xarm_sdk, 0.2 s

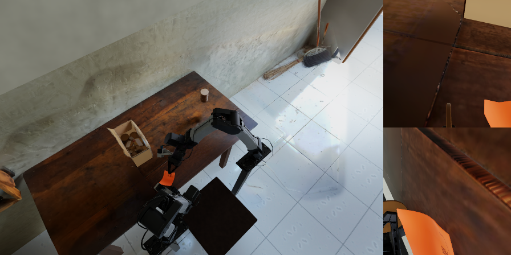R 237 106 12, -25 77 -58, 21 -55 -81, 0. L 183 210 25, 88 19 -43, 24 -97 5, 2. Camera -175 300 1147, 41 -35 -84, -65 -76 0
right.set_servo_cartesian([237.1, 106.4, 11.8, -125.8, -1.1, 18.9])
right.set_gripper_position(0)
left.set_servo_cartesian([182.9, 210.5, 25.5, 173.2, -64.1, 19.8])
left.set_gripper_position(14)

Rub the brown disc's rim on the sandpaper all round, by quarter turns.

right.set_servo_cartesian([234.4, 100.5, 0.2, -128.3, 0.6, 18.1])
left.set_servo_cartesian([187.2, 209.3, 26.2, 178.6, -67.0, 15.5])
left.set_gripper_position(0)
